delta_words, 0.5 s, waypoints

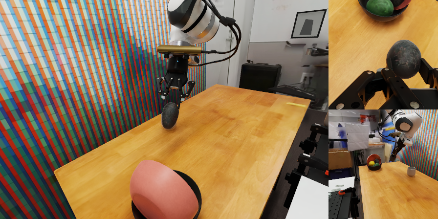R 8 232 508, -22 81 -55, -97 -14 18, 45. Camera 424, -4 44 90, 100 8 0

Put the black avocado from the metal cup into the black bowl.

R right 27 down 17 near 150 tipnear 33 cw 18 tipleft 6 close 40
